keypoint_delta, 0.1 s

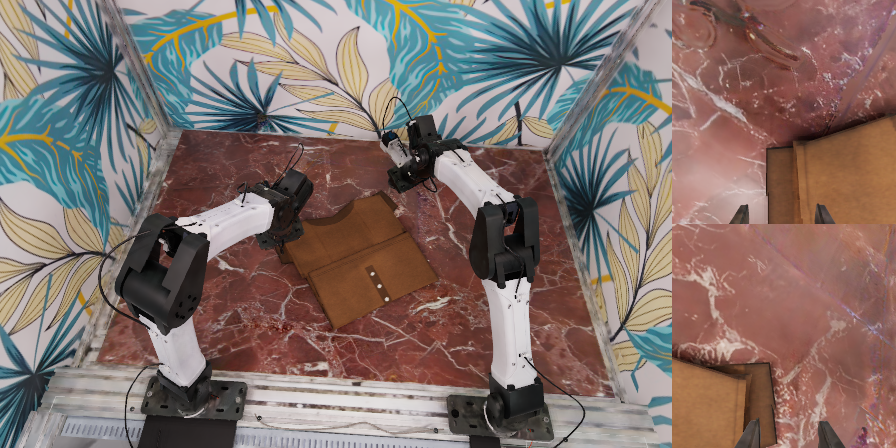R 177 814 661, -24 88 41, 83 -4 56, 32. L -123 819 493, -12 93 34, 92 -2 38, 36. Camera 884, 2 84 54, 100 -2 0

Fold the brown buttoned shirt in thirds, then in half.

R491507504501503484490507483 L500501499489501496497498499
